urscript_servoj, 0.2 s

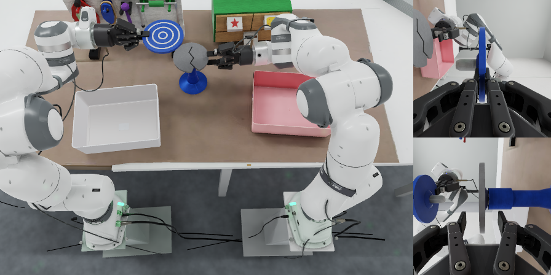R joints 24 22 -13 -118 99 91 -49, 520 -16 173, -9 100 0, -1 0 -100, 51. L joints -3 -3 6 -127 -85 84 33, 497 193 329, -1 -100 0, 1 0 100, 10. Camera -192 -12 1110, 38 1 -92, 0 -100 -1
servoj([0.4221, 0.3867, -0.2270, -2.0559, 1.7238, 1.5927, -0.8493]) # right
rq_move(108) # right
servoj([-0.0514, -0.0555, 0.1014, -2.2201, -1.4891, 1.4647, 0.5833]) # left
rq_move(225) # left

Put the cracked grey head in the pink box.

servoj([0.4365, 0.3981, -0.2157, -2.0331, 1.7527, 1.6293, -0.8414]) # right
rq_move(255) # left
